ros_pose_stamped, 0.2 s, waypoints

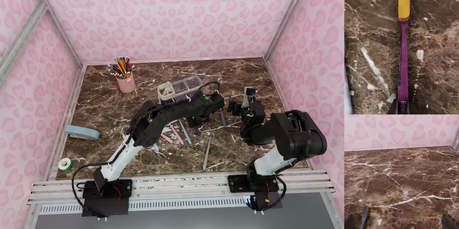R 370 -308 102, 97 -3 -23, -4 -100 -2, 92. L 298 -85 14, 28 10 -96, 30 -95 -1, 10. Camera -176 21 847, 53 0 -85, -4 -100 -2
right_pose: {position: {x: 0.3699, y: -0.3077, z: 0.1017}, orientation: {x: 0.784, y: -0.023, z: 0.620, w: 0.003}}
right_gripper: {position: 0.0924}
left_pose: {position: {x: 0.2978, y: -0.0849, z: 0.0144}, orientation: {x: -0.978, y: -0.148, z: -0.147, w: 0.028}}
left_gripper: {position: 0.0102}

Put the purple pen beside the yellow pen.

right_pose: {position: {x: 0.3707, y: -0.3070, z: 0.1053}, orientation: {x: 0.784, y: -0.023, z: 0.620, w: 0.003}}
left_pose: {position: {x: 0.2945, y: -0.0788, z: 0.0410}, orientation: {x: -0.978, y: -0.146, z: -0.147, w: 0.031}}
left_gripper: {position: 0.0000}
